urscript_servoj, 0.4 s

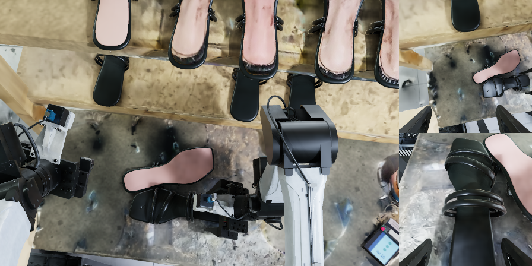R joints 6 160 48 27 -45 -83, 234 -33 31, -2 71 -71, 100 2 0, 84. L joints 24 71 26 -16 20 31, 262 236 299, 55 -11 -82, -20 -98 0, 80. Camera 55 -22 1069, 34 3 -94, 9 -100 0
servoj([0.1058, 2.7940, 0.8371, 0.4682, -0.7812, -1.4489]) # right
rq_move(28) # right
servoj([0.4254, 1.2324, 0.4535, -0.2858, 0.3462, 0.5390]) # left
rq_move(39) # left

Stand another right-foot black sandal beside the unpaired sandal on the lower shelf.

servoj([0.1283, 2.8626, 0.8809, 0.5561, -0.7705, -1.3943]) # right
rq_move(27) # right
servoj([0.4254, 1.2324, 0.4535, -0.2843, 0.3462, 0.5390]) # left
rq_move(38) # left
